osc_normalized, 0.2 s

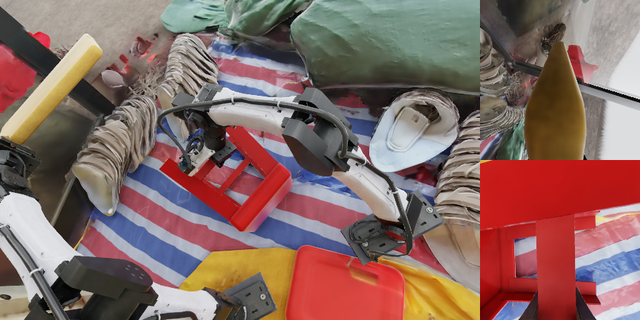R 366 95 226, -5 33 -94, 94 34 7, 25. L 510 465 496, 92 21 -33, 28 25 93, 17. Camera -4 13 883, 46 3 -89, -41 -88 -24

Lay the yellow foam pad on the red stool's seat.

[-0.005, -0.002, -0.002, -0.004, 0.001, 0.002, 1.00, 0.000, 0.000, 0.000, 0.000, 0.000, 0.000, 1.00]
